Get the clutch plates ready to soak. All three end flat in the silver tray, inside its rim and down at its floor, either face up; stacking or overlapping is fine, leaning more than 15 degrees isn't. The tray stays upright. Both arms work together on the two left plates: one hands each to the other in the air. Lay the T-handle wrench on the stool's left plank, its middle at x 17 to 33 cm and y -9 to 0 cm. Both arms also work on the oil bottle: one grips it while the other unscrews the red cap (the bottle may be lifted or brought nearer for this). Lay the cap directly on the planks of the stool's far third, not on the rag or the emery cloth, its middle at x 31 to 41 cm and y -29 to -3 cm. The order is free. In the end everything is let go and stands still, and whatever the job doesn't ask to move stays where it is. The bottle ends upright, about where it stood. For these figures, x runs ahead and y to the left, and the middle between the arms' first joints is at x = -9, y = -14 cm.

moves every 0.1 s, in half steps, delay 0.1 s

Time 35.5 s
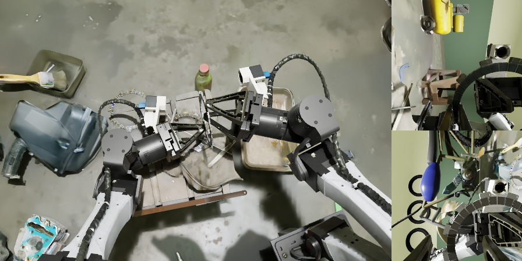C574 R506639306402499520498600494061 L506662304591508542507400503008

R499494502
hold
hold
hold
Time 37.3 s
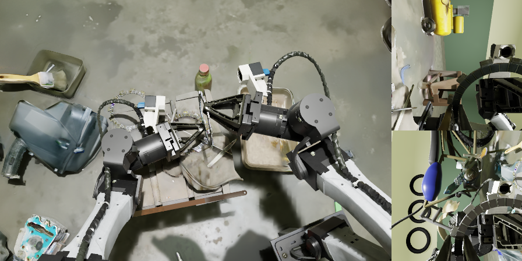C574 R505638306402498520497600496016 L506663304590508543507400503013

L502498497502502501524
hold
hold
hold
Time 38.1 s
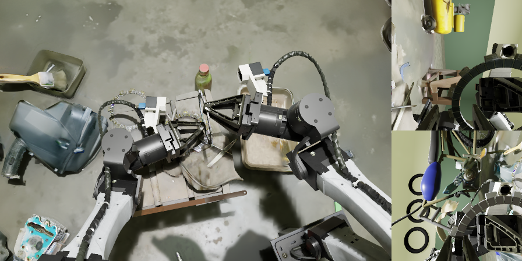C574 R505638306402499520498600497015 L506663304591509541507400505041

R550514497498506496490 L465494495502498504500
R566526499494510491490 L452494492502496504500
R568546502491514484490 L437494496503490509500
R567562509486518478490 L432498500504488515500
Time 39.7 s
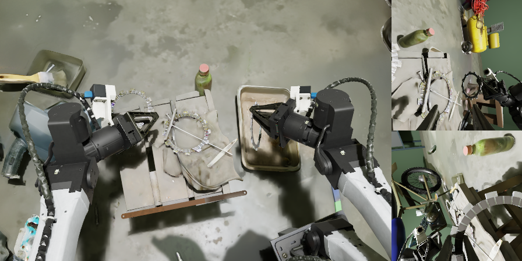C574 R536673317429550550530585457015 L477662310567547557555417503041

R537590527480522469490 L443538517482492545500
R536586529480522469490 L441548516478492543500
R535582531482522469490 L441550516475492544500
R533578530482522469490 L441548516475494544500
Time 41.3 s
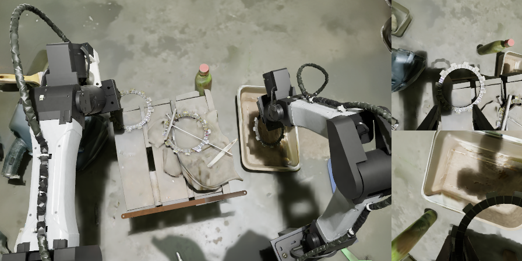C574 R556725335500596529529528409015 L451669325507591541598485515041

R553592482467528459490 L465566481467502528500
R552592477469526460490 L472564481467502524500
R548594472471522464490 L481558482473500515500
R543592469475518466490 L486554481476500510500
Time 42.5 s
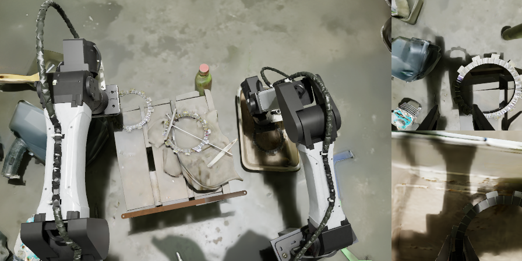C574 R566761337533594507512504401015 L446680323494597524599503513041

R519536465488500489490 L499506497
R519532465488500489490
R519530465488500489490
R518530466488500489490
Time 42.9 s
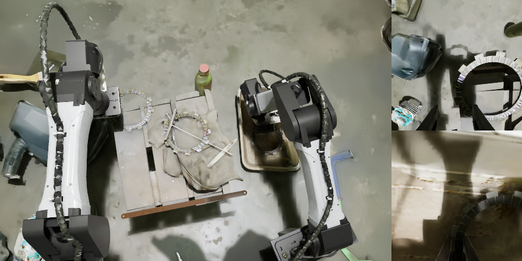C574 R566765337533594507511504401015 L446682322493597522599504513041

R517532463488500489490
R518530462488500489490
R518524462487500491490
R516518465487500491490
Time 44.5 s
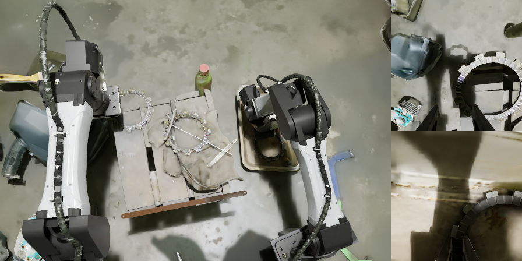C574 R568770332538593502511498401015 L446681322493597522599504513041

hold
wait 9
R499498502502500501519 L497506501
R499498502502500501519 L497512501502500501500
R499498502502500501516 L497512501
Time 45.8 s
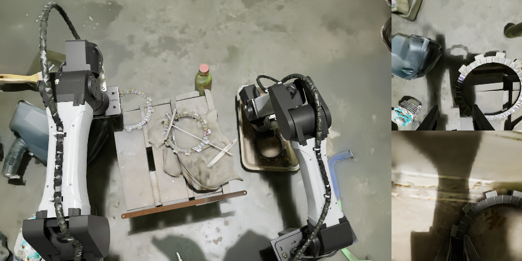C574 R568770332538592502511498401025 L446682322493597522599504513041

L498518499
R498498503 L497510501
R498498506 L496506502
R498498506 L497504501506498502500
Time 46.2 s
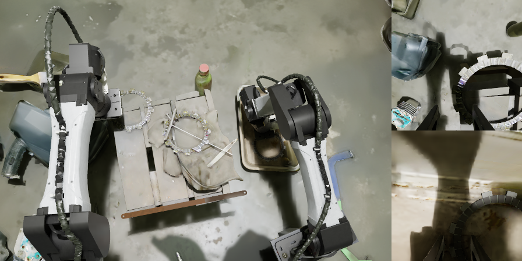C574 R569770332538592502511497401033 L446685322493598521599504513041

R498498506 L497504501506498502500
R499498504
L495486504509498501500
L496484507511500502500
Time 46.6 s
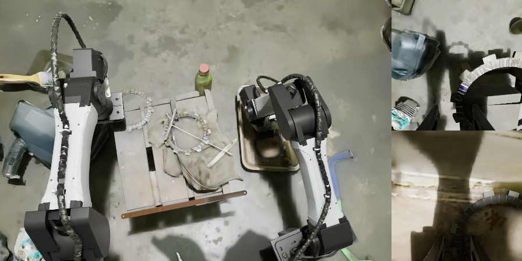C574 R568770332538593502511498401033 L446690322493598519599504513041

L496486502509500501500
L496490499507500500500
L496496499506498502500
L497498498
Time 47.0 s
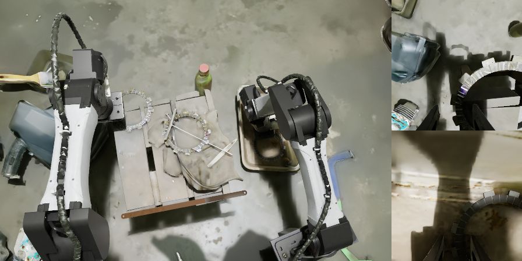C574 R568770332538593503511498401033 L446690323493597521599504513041

R500500500 L500500500500500500500
hold
hold
hold
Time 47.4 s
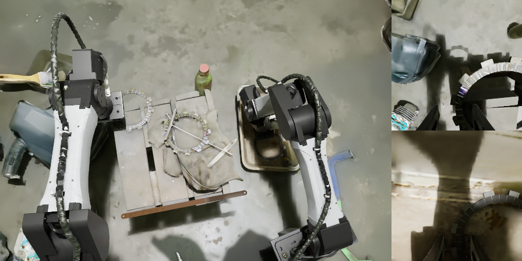C574 R568770332538593503511498401033 L446689323493597523599504514041

L501506496
L501506496
L499504497
hold
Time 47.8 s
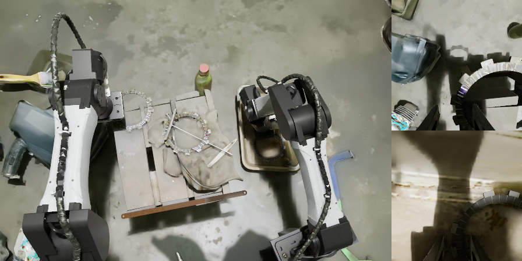C574 R568770332538593503511498401033 L446690323493597523599504514041

hold
hold
hold
hold
R499488502500500500528 L500502500502500501460
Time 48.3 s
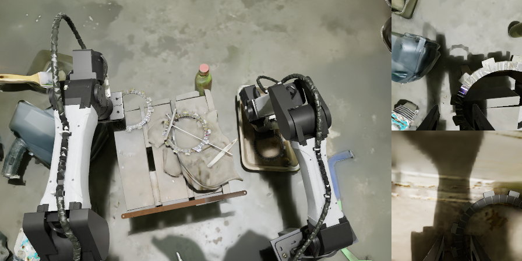C574 R568770332538593503511498401033 L446690323493597522599504514041

R498478503500500500528 L500504500502500501460
R496450507501500503516 L500504500502500501482
R494426508 L500504500500500500492
R491410506500498507500 L500504500500500500492
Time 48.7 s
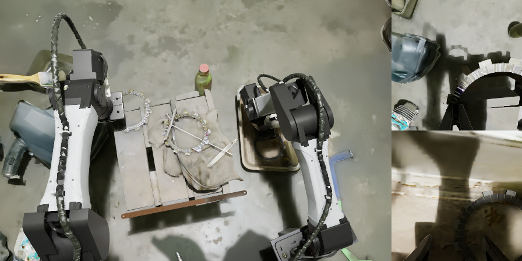C574 R568766333537593504511500401061 L446690323493597522599504514009

R491406503501496510500 L500504500500500500492
R491410496499494512500
R492444490496494509500
R492446487497494512500 L500496500503500499492
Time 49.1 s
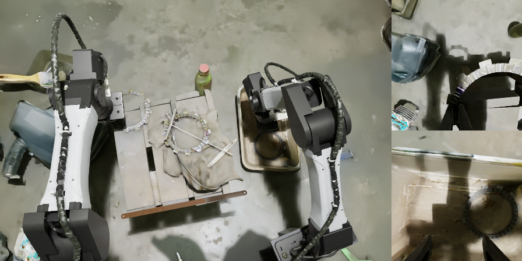C574 R565750336532594508512505401061 L446690323493597522599504514009

R491442484499492516500 L498488499
R489426481501490520500 L498482499
R489438495503492517500 L498482499
R483436500507488519500 L499468497507498497492
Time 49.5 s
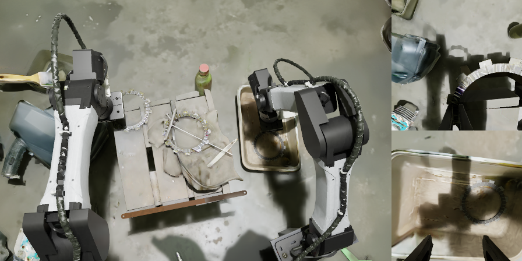C574 R564740334524597511515507401061 L446690323493597523599504514009

R480438491506486523500 L499452497510498492492
R479434481507484526500 L499442497513498492492
R472416488515480532500 L504422493522496481492
R467408492519476537500 L513400492531494472492
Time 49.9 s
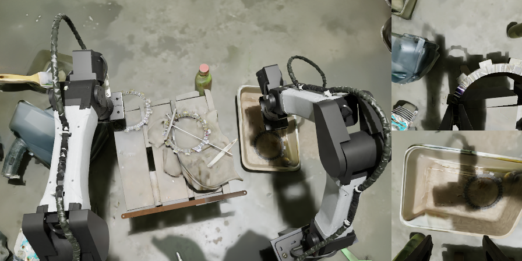C574 R561729332512598516519514403061 L447690322495597523599502513009

R463410487522472539500 L514388493537490462492
R460412488526470539500 L516382501542490459492
R458418484529468539500 L523394498543492454492
R455420484530468537500 L529408493541494453492
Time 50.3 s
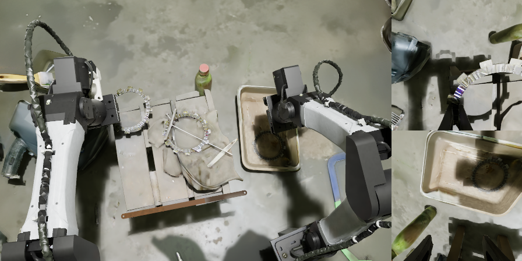C574 R557713328492596527525529407061 L448680319508594534597485517009

R463444497524476528500 L524426500532498464492
R465440498525476527500 L526422501535498463492
R463436494529474529500 L529420500537500460492
R473450494523480523500 L523430494531500468492
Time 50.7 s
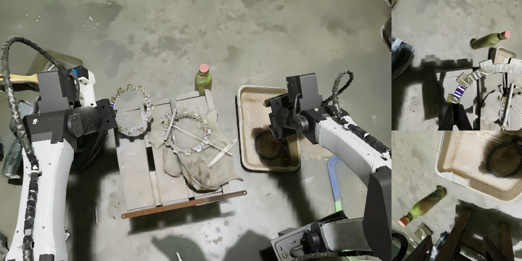C574 R553704325475590537529543415061 L452676316523587543592466518009

R469436496529478525500 L529422500535500466492
R465430495533476527500 L536418507538500461492
R473446494526480522500 L531430504531500468492
R470432494531478526500 L535428509533500465492
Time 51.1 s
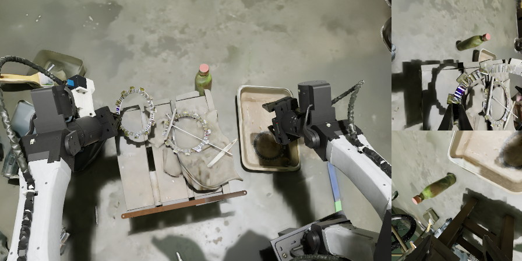C574 R550695321462581544531556423061 L456673312536579550585451516009

R466426494534476528500 L542426513536500461492
R471442493529480522500 L534432511531500468492
R468428493532480524500 L543428515531502465492
R468420490535478526500 L553426518534502460492
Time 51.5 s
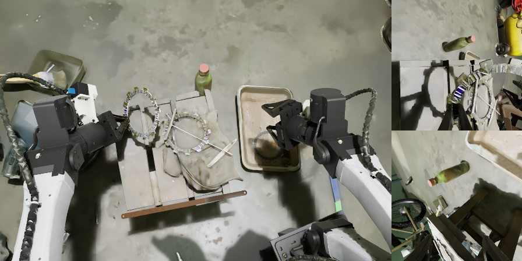C574 R547686318450571550529568433061 L461672312546569556576437515009

R472432491530480523500 L547430512531504465492
R471422490532480524500 L555430511527506463492
R469416489533478527500 L564424516528508461492
R472426488529480525500 L560426511526508465492
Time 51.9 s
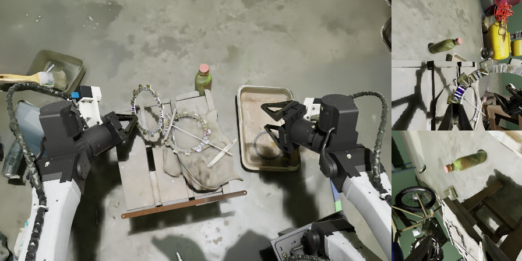C574 R543677315439558554525579444061 L467672313555558560565425513009

R472416484530480527500 L563430506525510463492
R469410482530478530500 L564428505524510461492
R472418481527480528500 L560430504523510465492
R470412477530476527500 L565430500522514464492
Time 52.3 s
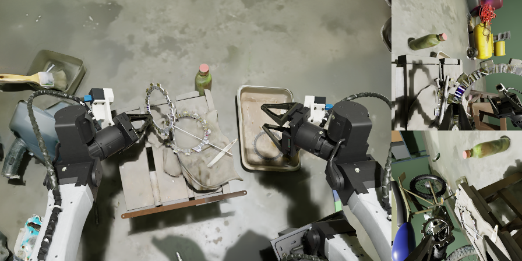C574 R541668312430545555520587454061 L475671313564547561553416511009

R467408473532472528500 L568430500520516463492
R471420478529476525500 L557436497518514469492
R468416476531470526500 L563446492513516466492
R463412473533466527500 L569454486510518463492
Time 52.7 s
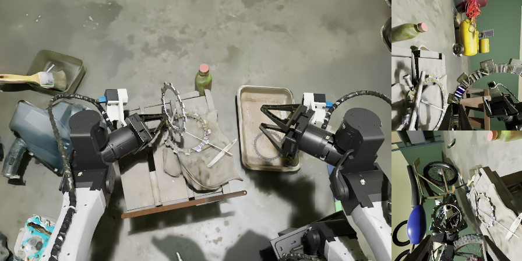C574 R537656308419528552512594468061 L485668312573533559537407506009

R470428480527472521500 L554462491510516471492
R465426481530468520500 L558468486506518470492
R458424484532462521500 L560466482504518469492
R441424484536454522500 L563466475504520469492
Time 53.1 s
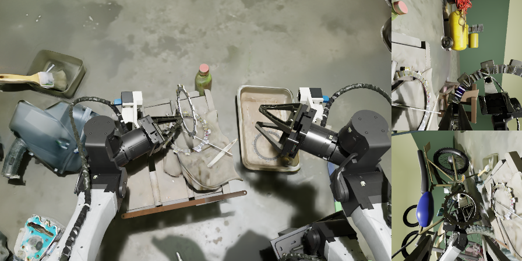C574 R533647305412515544505597478061 L494667310581523554524403506009

R431424485539450521500 L564468473503522471492
R426436489537460517500 L549466477504518476492
R426442496532472514500 L536466483506516480492
R435440500531482511500 L521468487509512487492
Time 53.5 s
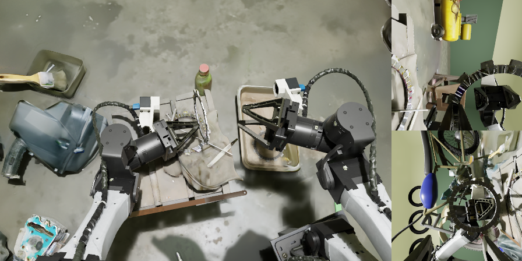C574 R522644304403505525501599484061 L503667307587515547512401509009

R444448511528492509500 L510472492510508492492
R455460520522500507500 L504476493511506495492
R459468521517502507500 L503480495509506497492
R472470520516504506500 L503480495509506497492
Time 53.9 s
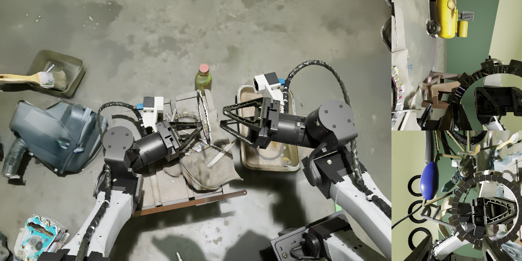C574 R513641303402502518500599490061 L505665306588511545508401509008

R477468520516504506500 L503482495510504499492
R476468518516504506500 L502484497508504498492
R474470517516502506500 L501488498507502500492
R478472514516502506500 L501490498
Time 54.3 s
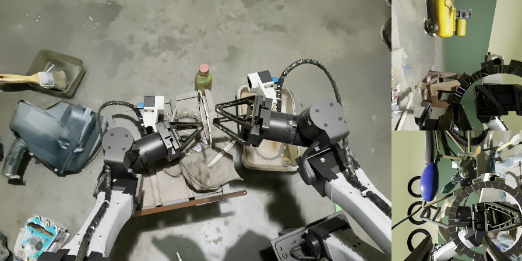C574 R510641304402502519500600490061 L505664305589509544507400507008

R480472515516502506500 L500494500
R478470514516500506500 L500496500
R476468515516500506500
R478468514516500506500
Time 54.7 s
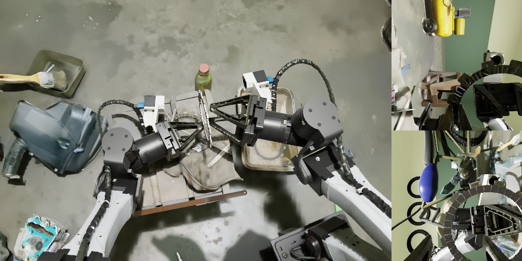C574 R508642304402502520500599490061 L505663305590509544507400505008

R485470512516500506500
R488472511516500506500
R491472511516500506500
R491472511516500506500
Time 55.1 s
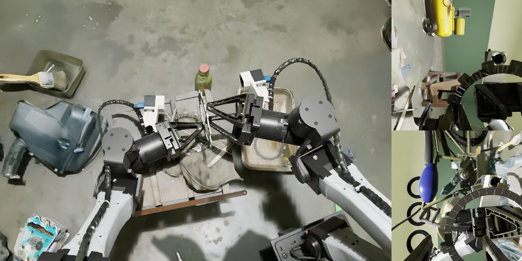C574 R507641305402502520500599490061 L505663305590509544507400505008

R492472509516500506500
R492472509516500506500
R493474507516500506500
R495482504512500503500
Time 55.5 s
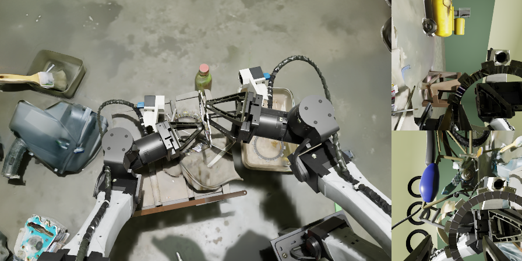C574 R506640305402500520499600493061 L505663305590509544507400505008

R499490502506500502500
hold
hold
hold
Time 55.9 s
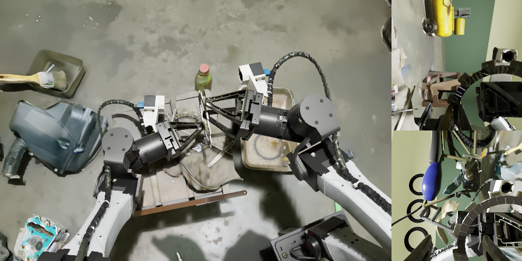C574 R505638306402498520498600497061 L505663305590509544507400505008

hold
R500502500498500499460
R500502500498500499460
R500502500498500499460
R500502500498500499479
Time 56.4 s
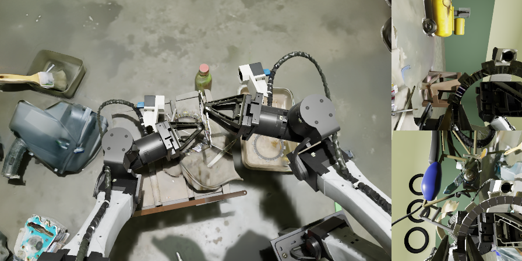C574 R505638306402498520498600497019 L505663305589509544507400504008

R500500500500500500486
R500500500500500500486
R500500500500500500486
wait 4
L500502500498500499516
L500502500498500499516
L500502500498500499513
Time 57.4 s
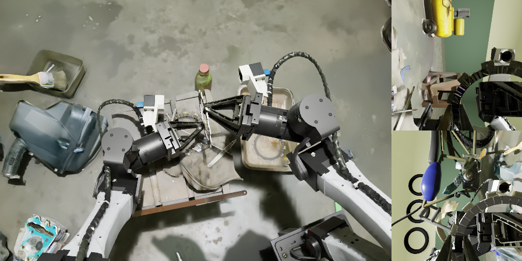C574 R505638306402499520498600497015 L505663305589509544507400504017

hold
hold
hold
hold
hold
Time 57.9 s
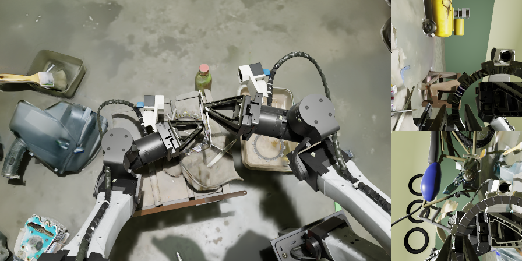C574 R505638306402499520498600497015 L505663305589509544507400505023

R514500500 L491500496
R530502498 L480500494
R549514502496506495490 L465494491498494503500
R565524503493512493490 L455486489498492506500
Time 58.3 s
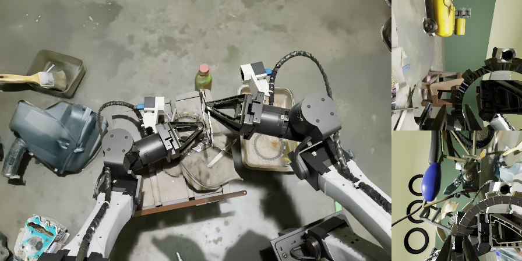C574 R507638307402499521498600497015 L505664304589509544507400507023

R570548504486516486490 L450480495494482513500
R569570508480520479490 L456482502492476519500
R562588512473522472490 L468496505486472524500
R560600511470524470490 L473510508482468527500
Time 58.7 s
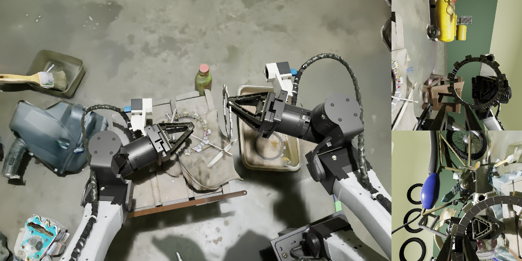C574 R518640310405504532502600495015 L499659303585514551511401509023

R555606511467526466490 L476520508480468530500
R556608514467528466490 L478520507480470533500
R553610514466528465490 L482516505481472535500
R551608517467528466490 L481510507481474535500
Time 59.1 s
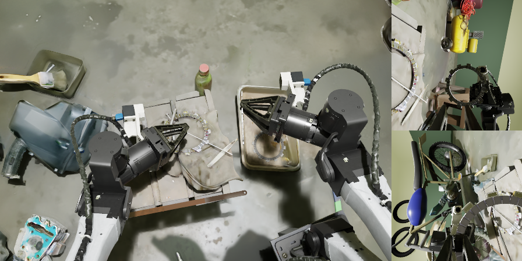C574 R526652313412522542515597480015 L497661303574529560521404520023

R549606521467528466490 L480510508480474537500
R548604525466528468490 L478514507477474535500
R547602527468528469490 L479516505474476535500
R546596528471528468490 L478516504474476535500
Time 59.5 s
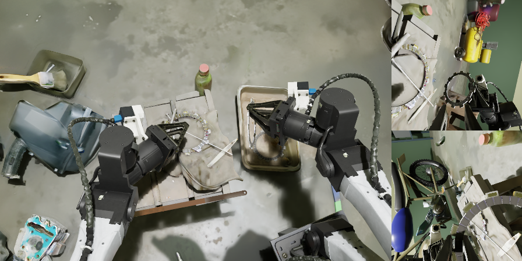C574 R533666316423542548526589463015 L496662304562546564532411533023

R544594527472528469490 L478514504474476535500
R543592529473528468490 L478518504472476534500
R542590528475526469490 L479524505469476535500
R542590528475526469490 L479532505467476535500
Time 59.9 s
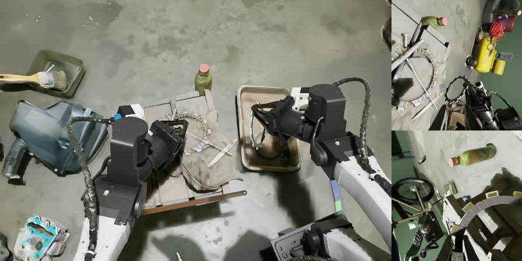C574 R538680321437560550532578447015 L495660305548559565540420544023

R541590525475528469490 L479542505462474535500
R539590524474528471490 L479544503462472535500
R540590520472530469490 L479540503462472535500
R542590521472530469490 L480538501465470534500
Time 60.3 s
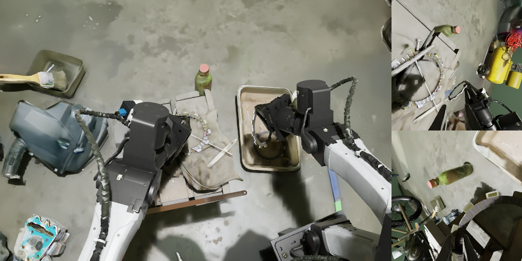C574 R543693325453573549536566435015 L496662307533573560546432557023

R544590517471532468490 L480536501467470535500
R548592515469532467490 L481538499468470536500
R550592512467534466490 L479538498469470539500
R552592509466534465490 L479538495470470540500
